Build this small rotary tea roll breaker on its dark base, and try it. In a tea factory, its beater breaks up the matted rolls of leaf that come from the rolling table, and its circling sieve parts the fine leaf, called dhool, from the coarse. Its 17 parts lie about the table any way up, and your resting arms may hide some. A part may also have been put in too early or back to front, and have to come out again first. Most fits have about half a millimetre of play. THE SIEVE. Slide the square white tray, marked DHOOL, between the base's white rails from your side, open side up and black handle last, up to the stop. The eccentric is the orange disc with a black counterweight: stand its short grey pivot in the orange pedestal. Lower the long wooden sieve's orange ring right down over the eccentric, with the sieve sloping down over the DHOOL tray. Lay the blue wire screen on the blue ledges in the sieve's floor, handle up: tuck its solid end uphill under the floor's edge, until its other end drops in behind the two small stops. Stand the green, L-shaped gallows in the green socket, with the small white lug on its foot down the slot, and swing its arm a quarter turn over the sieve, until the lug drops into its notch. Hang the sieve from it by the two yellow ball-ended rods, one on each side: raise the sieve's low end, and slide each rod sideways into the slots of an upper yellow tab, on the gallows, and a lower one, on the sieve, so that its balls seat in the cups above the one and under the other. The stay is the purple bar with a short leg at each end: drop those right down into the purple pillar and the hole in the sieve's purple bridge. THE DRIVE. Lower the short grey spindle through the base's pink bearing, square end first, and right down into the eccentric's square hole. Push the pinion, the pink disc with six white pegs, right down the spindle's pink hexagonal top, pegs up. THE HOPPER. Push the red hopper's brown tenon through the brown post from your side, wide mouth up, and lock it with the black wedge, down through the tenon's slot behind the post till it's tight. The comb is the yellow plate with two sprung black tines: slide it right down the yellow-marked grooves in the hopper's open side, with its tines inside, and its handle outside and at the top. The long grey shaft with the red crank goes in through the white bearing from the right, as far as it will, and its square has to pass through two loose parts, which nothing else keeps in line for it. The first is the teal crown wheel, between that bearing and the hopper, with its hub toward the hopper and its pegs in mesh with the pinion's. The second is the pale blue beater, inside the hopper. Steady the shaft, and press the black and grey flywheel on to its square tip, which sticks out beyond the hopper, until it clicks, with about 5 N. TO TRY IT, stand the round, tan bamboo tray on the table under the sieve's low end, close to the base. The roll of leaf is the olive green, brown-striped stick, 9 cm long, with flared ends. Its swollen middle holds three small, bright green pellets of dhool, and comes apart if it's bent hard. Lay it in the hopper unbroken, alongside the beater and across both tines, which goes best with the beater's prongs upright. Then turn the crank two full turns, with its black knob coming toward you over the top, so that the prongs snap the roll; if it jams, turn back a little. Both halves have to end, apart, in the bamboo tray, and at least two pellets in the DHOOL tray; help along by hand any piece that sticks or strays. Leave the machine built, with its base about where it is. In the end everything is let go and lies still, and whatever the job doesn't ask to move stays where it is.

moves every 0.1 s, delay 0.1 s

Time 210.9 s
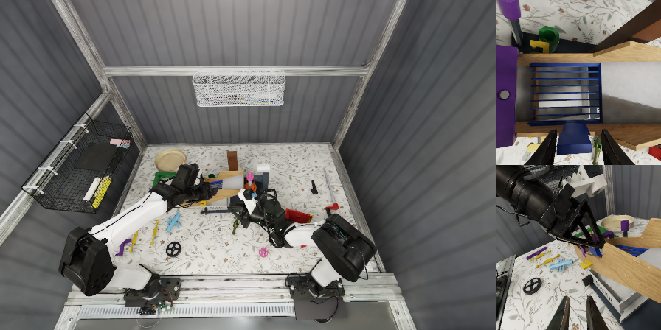C551 R480682340409511539540527587016 L458687360534579551592461499041

L496510495497500502500
L497509495497500502500
L497507495497500502500
L497507495497500502500
L497506496497499502500
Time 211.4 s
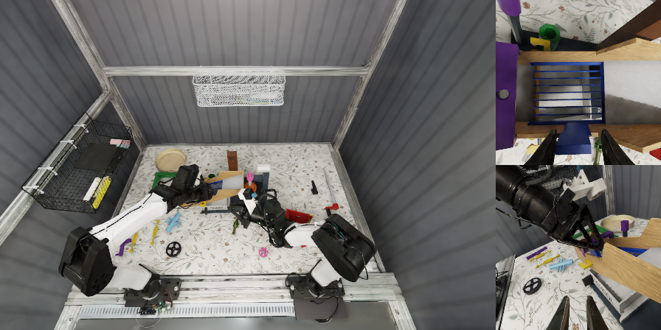C551 R480682340409511539540527587016 L458688359534579551592461499041

L497505496497499502500
L497505497
L496504498
L498503499
L499502500
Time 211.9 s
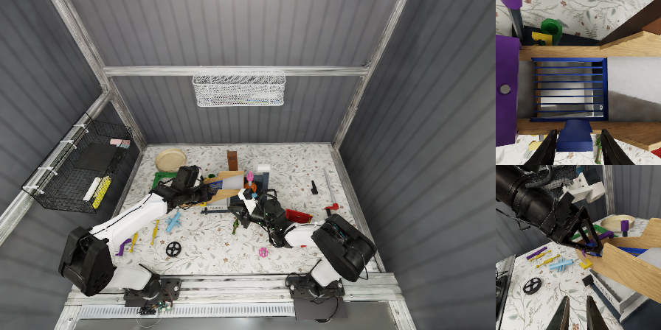C551 R480682340409511539540527587016 L457689358534580549592461500041

hold
hold
hold
hold
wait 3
L500498501
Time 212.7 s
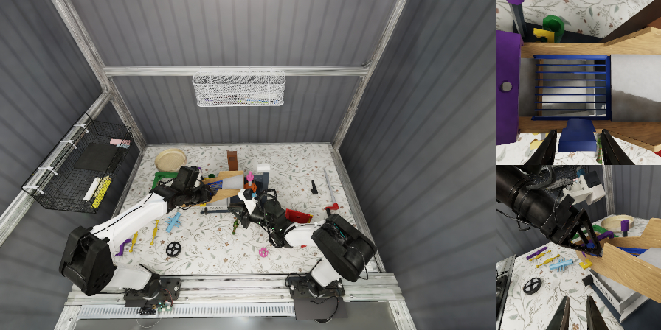C551 R480682340409511539540527587016 L457690358533581548593462500041

L500498501
L500498501
R507498495499502497500 L498487497
R513496491498504494500 L496477493501501499500
R522492488498506492500 L490464488502501500500
R526488489499507491500 L485456484503501501500
R519497492499505491500 L486465486
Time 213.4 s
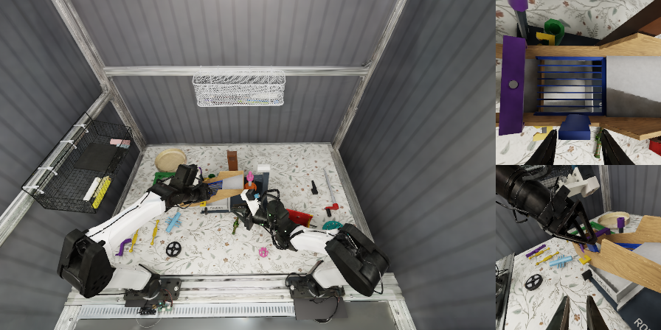C551 R486678337411515542545526585016 L455683357533581549592462501041

R521505495497505490500 L477475488503501505500
R524510496496505489500 L466485488502500510500
R525505495497505490500 L463487489502500511500
R527498496498505492500 L460480490505500512500
R526499497498504492500 L460477490506501512500
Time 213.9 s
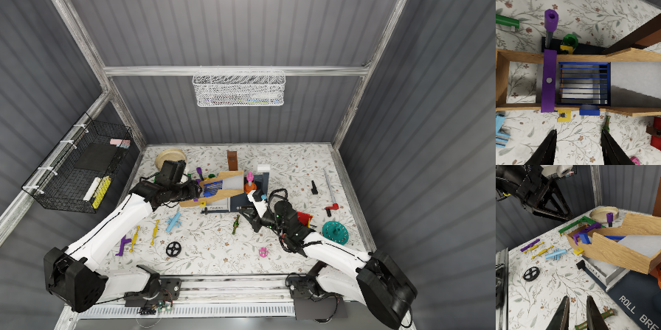C551 R494677334415524547552524582016 L445675355526581553595469502041

R527500498498504491500 L456477490506501514500
R520498498498502493500 L466482491505502511500
R525492497499502493500 L469482492505502513500
R531486498499502492500 L470481494506502516500
R526483498501501494500 L476483496506501513500
